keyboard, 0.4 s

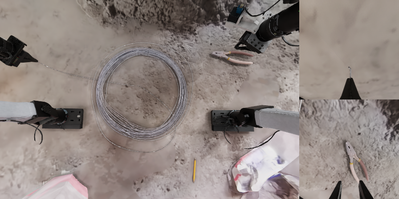R 327 408 240, -3 98 19, 53 -14 83, 29. L -531 487 219, 2 100 0, 55 -1 83, 1. Camera 559, -2 100 8, 100 2 0

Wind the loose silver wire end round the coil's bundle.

L> a48 r3 w10 e4 x1
